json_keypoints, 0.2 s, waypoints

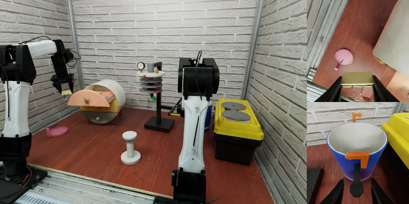R 473 -310 126, 88 -20 -42, -22 -98 0, 45. L 381 387 225, 19 7 -98, 50 -87 3, 50. Camera -350 -300 462, 92 24 -32, 25 -97 0
{"right": {"points": [366.9, -285.9, 176.8, 480.1, -278.4, 126.1, 465.8, -341.7, 126.2]}, "left": {"points": [359.1, 377.7, 342.9, 398.8, 356.3, 226.4, 364.0, 416.9, 224.3]}}

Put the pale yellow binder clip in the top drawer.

{"right": {"points": [366.9, -285.8, 176.7, 480.1, -278.4, 125.9, 465.7, -341.6, 126.0]}, "left": {"points": [352.6, 358.6, 372.8, 397.6, 336.7, 259.1, 375.7, 396.6, 256.9]}}
